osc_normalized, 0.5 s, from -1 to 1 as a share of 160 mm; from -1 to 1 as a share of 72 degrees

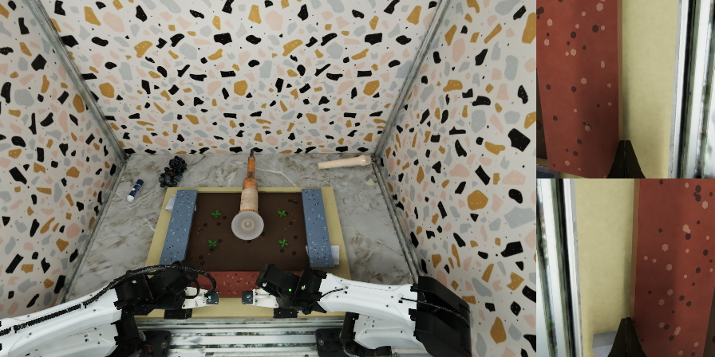R 107 -90 62, 20 28 -94, 98 1 21, 0. L 110 143 65, 22 -30 -93, -97 1 -23, 0. Camera -125 -61 897, 64 -2 -77, -2 -100 1

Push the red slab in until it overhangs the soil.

[-0.064, -0.005, 0.020, -0.003, 0.006, -0.001, 1.00, -0.056, 0.006, 0.018, 0.003, 0.004, 0.004, 1.00]
